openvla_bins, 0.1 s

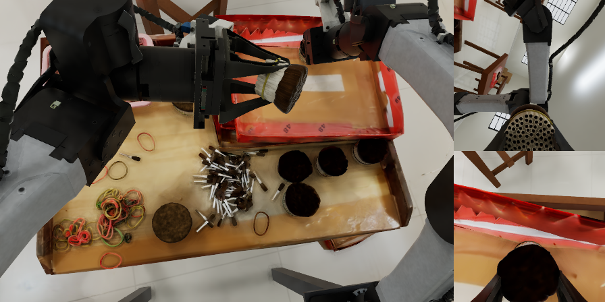R 187 -213 663, -16 -19 97, 98 -18 12, 54. L 52 -79 352, 99 2 12, 10 -65 -75, 39. Camera 655, 6 -28 -96

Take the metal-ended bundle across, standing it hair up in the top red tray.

127 131 114 135 122 128 153 128 128 128 128 128 128 0
